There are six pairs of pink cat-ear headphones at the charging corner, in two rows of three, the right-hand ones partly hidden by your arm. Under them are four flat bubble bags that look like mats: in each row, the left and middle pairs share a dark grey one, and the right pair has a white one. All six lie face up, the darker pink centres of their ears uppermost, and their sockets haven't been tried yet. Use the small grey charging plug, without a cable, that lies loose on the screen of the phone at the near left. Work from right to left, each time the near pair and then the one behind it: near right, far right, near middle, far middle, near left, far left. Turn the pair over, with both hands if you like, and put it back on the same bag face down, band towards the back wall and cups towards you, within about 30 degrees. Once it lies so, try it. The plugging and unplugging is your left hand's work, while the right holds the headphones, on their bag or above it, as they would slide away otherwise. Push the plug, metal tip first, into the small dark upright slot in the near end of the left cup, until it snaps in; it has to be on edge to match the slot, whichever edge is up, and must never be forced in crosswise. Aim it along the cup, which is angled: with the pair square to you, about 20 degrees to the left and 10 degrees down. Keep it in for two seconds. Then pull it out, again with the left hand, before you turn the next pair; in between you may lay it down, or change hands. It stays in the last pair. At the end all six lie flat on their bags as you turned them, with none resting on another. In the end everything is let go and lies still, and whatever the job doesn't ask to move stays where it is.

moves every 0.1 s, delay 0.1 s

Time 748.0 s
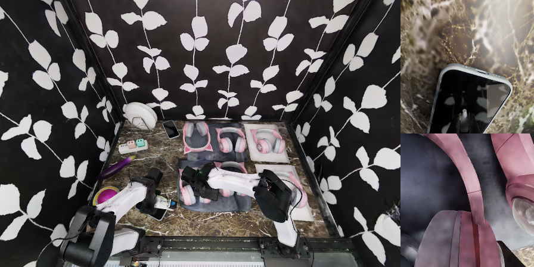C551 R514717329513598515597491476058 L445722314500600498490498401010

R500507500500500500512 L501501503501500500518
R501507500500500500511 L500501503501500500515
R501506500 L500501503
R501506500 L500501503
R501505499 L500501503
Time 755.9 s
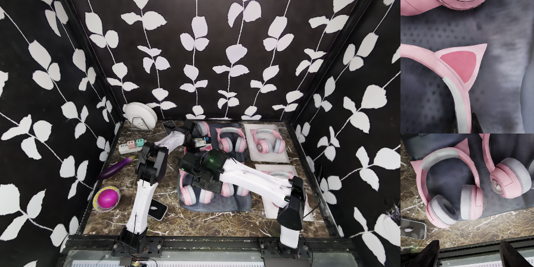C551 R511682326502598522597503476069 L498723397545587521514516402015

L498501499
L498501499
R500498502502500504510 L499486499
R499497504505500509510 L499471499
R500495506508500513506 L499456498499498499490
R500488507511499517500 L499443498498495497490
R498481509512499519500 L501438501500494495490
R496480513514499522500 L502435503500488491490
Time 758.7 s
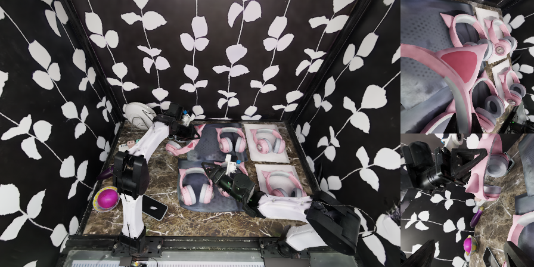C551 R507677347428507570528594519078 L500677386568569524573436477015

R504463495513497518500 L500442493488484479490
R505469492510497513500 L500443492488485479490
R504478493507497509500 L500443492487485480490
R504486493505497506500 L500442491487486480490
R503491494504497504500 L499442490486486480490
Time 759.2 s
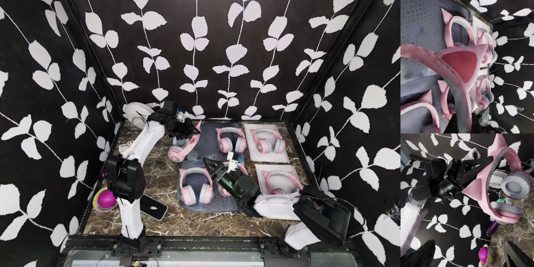C551 R506669348429489569513595530079 L500666385574562526562422508015

R503493495503498503500 L499439490486487479490
R502494497502498502500 L499437489486487479490
R501496498 L499435488486488479490
R501497499 L500434488486489479490
R500498499 L499433488486489479490
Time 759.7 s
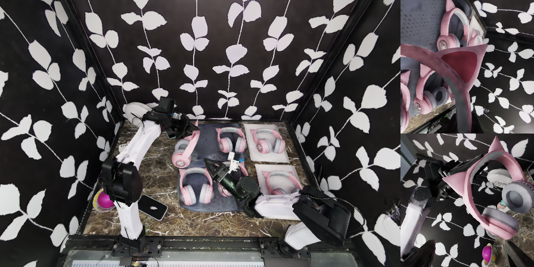C551 R506667347427485567510594532079 L500657383579555525544419539015

L499433486485490479490
L498434485484491480490
L498436484484492480490
L498445485489495484490
L498450483489496485490
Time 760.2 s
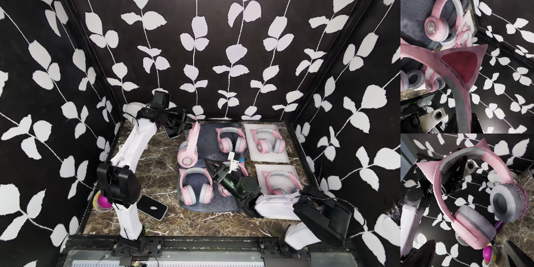C551 R506667347427484567509594533079 L499643383585546526520426564015

L498452484490497486490
L498453484491497487490
L497454484494498488490
R500502500 L497456483495499489490
L497457483496499489490
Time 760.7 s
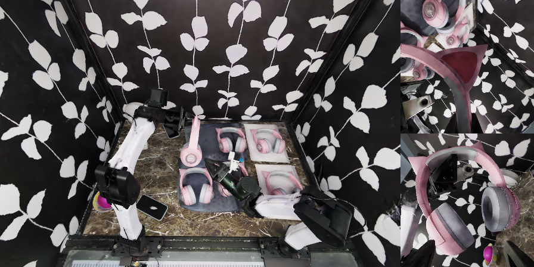C551 R507666347427484567509594533079 L499639382587543525510435576015

L497456483496499490490
L497456483496499490490
L497457484498500490490
L497462484499501492490
L497465485501502493490
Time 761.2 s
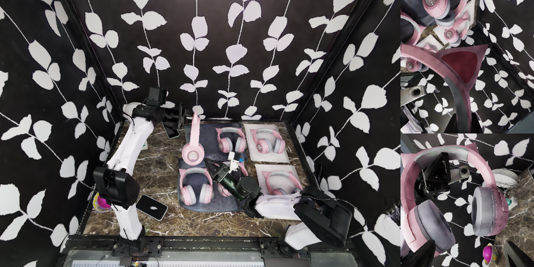C551 R506667347427485567510594532079 L499635382588541525505441581015

L497467486503502494490
L497469486503502494490
L497471486503502494490
L497471487503502494490
L497473488503502495490
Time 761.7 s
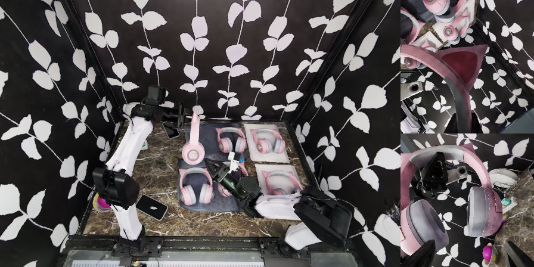C551 R507667347427485567510594532079 L499633381589539524503442581015

L499479491503502496490
L500489495
hold
L500505502
L500506503
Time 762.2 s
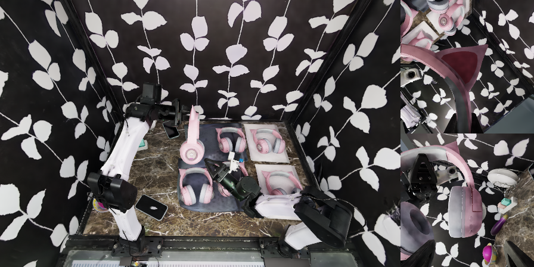C551 R507667347427485567510594532079 L498625378591534524502439579015

L500506503
L500506503
L500506503
L500505503
L500505503
L500505503
L500505503
L500504503
L500502503
L500501503
L500502502
L500502502
L500502502
L500502502
L500502502
hold
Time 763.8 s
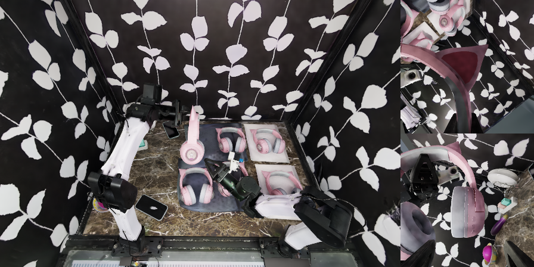C551 R507667347427485567510594532079 L498626378591534524502440580015

hold
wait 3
R497499507501499501500
R493497513503499502500
R484495521503499503500
R477492525503498503500
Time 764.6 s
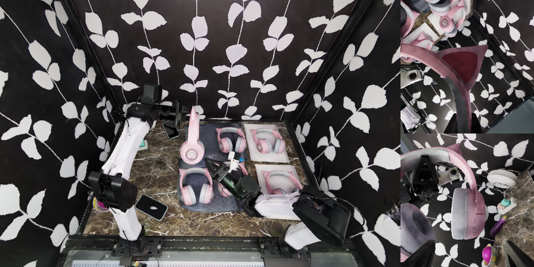C551 R506668350428485567510594532079 L498627378591535524502440580015

R480490518503498503500
R483491516502498502500
R484496514
R483499516
R484503515
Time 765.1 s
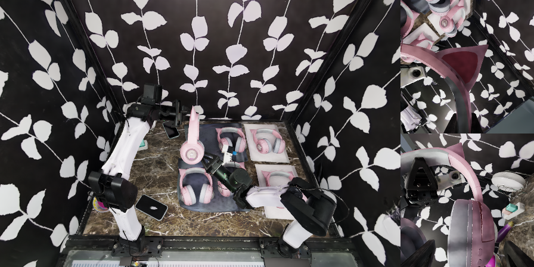C551 R500664355427481566507593535079 L498627378591535524502440580015

R486505513
R488506512
R489506511
R489507511
R488507511
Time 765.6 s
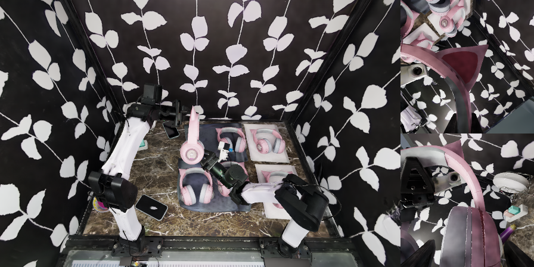C551 R496664359427480566507593536079 L498627378591535524502440580015

R490507510
R492507508499499499486
R494506506499499499486
R494506506499499499492
R495504505
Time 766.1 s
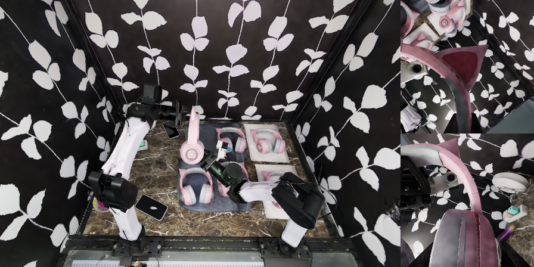C551 R495664360427481566507593535065 L498627378591535524502440580015

R495504505
R496505504
R497504503
R498502501
hold
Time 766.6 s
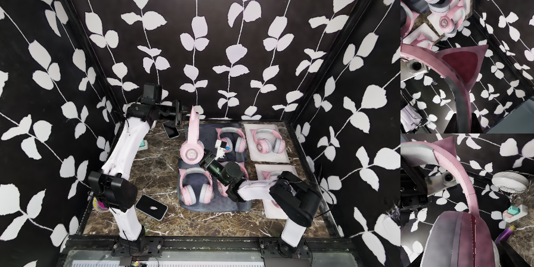C551 R493665361427481565507593535065 L498627378591535524502439580015

hold
hold
R500501500500500500460
R500501500500500500460
R500502500500500499460
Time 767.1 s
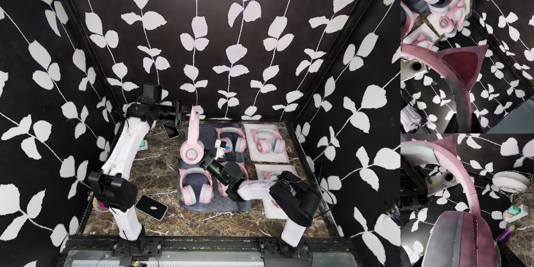C551 R493665361427481565507593535058 L498627379591535524502439580015

R501502500500500499460
R501502500500500500460
R501502500500500500460
hold
hold
L500500499500500500527
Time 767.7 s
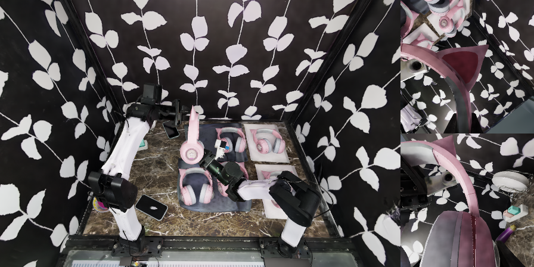C551 R493665361426481565507593535057 L498627379591535524502439580015

L500500499500500500527
L500500499500500500521
R501496499
R501495498
R501495498
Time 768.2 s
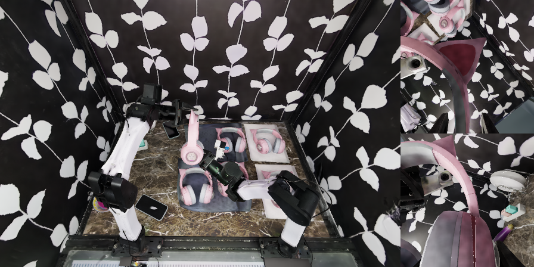C551 R493667362426482565508594534057 L498627379591535524502440580040

R501495498 L486495496
R501495498 L473490492
R501495499 L474490492
R500493499 L470492487504501503500
R500492499 L468498480506503506500
R500492499 L473500479506504506500
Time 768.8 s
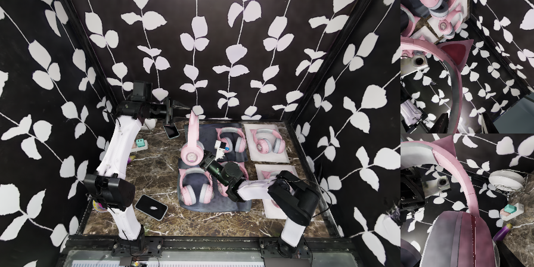C551 R493667362426483565508594533057 L488624378590535526502438578040

R500493499 L478509477511505509500
R500493499 L486520474515507513500
R502497503499501497490 L489529473517509517489
R505501507497502492490 L487534475519508519489
R507506512495503485490 L486538479520509521494
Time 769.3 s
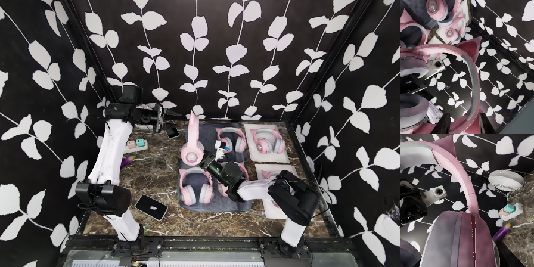C551 R493668362426485566510594532057 L482627370588540526513427567033

R510509517494505481490 L485541480519509522500
R511512520492505477490 L483539482520510523500
R510516521491505475490 L483539482520510523500
R511520520490505473490 L482538481519512523500
R512523520490505472490 L482538481518513523500
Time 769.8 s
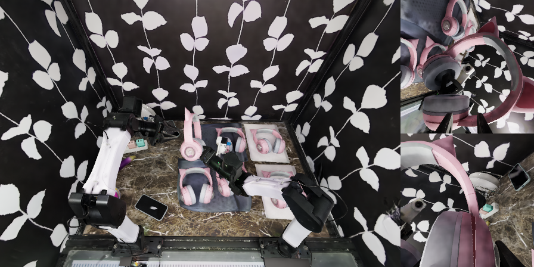C551 R498672367429508570532592522057 L479638361581551527537418545030

R514524519489505471490 L482537481518514523500
R516523519489506471490 L482540480516514523500
R517522519489506471490 L482539479516515523500
R518524520489507470490 L482538479516516523500
R519530520489507469490 L482537480515518523500
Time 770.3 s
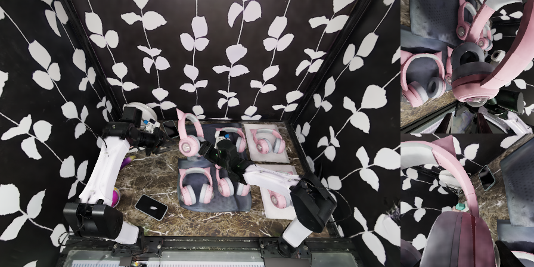C551 R502677374439537570559580509057 L475649354573562527560422518030

R520538520487507468490 L482537480514518523500
R523542518486507467490 L482537480513519523500
R524539518486507468490 L482537478512520523500
R525535517487507468490 L482536478511521523500
R525532517487507468490 L482536478510522523500
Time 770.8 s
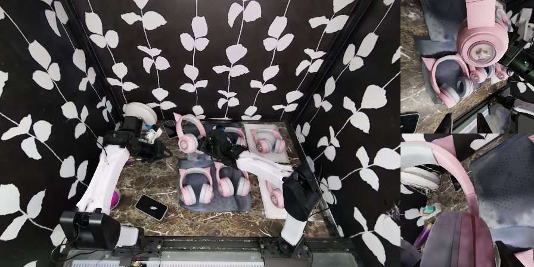C551 R507686382462565566584555494057 L469661346563574526578438487030

R526532516487507468490 L482536477509523523500
R528533515487507467490 L483536476509523522500
R531534513486507467490 L484535475508524522500
R532534512486507466490 L483534476507525521500
R533533510486507467490 L483533478507525521500
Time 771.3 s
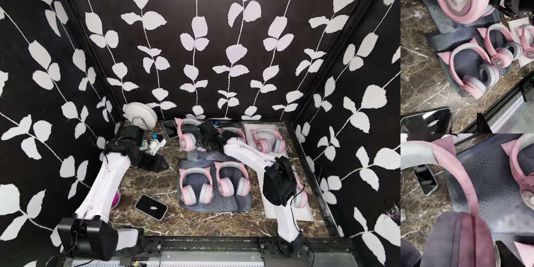C551 R510692389485579559595529485057 L465671340553582522582457462030

R534531508486507468490 L483534478506526521500
R531538504487506471490 L483534477506526520500
R530544502489505475490 L483532479506527520500
R527547498491504479490 L482532479505527520500
R522544498493503484490 L483531480504527519500
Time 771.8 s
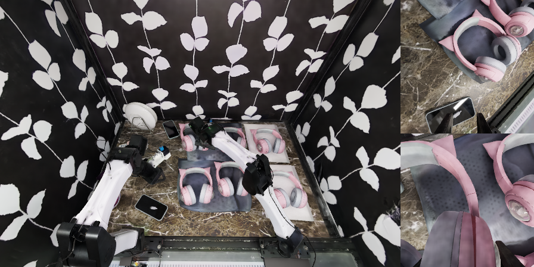C551 R514704395510586549597501478057 L460682332540590516571480433030

R518528500496502488490 L483531479503528519500
R515514501498502491490 L482531479502528519500
R514508501499502492490 L482530479502528518500
R514507501499502493490 L482530479501528518500
R514508500499502493490 L482529478500528518500
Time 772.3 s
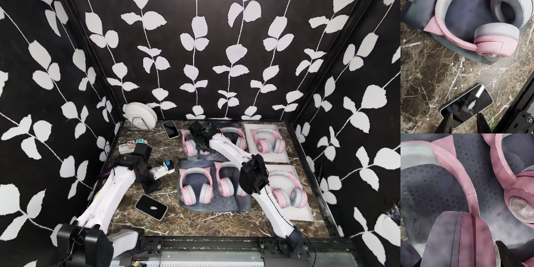C551 R515708395513587547597497478057 L455692326528596510549495413030

R514508500499502493490 L482529478500529517500
R513508500499502493490 L482528478499529517500
R510508498498501494490 L482527479498528516500
R506506497498500496490 L485520483497522513500
R502501498 L485518484497519512500
